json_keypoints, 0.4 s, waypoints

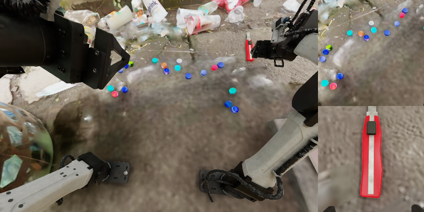R 556 -411 80, 66 -5 -75, -8 -100 0, 72. L 224 119 395, 63 -32 -71, -45 -89 0, 94. Camera 57 -2 557, 38 7 -92, 9 -100 -4
{"right": {"points": [476.8, -404.5, 170.2, 559.7, -364.7, 80.3, 552.2, -456.5, 80.0]}, "left": {"points": [148.7, 157.4, 480.0, 198.5, 68.2, 395.0, 250.2, 169.8, 395.2]}}

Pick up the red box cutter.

{"right": {"points": [494.4, -410.0, 156.6, 580.9, -371.5, 69.9, 572.9, -462.4, 69.6]}, "left": {"points": [140.6, 161.2, 491.0, 197.2, 70.6, 412.1, 247.3, 173.0, 412.7]}}
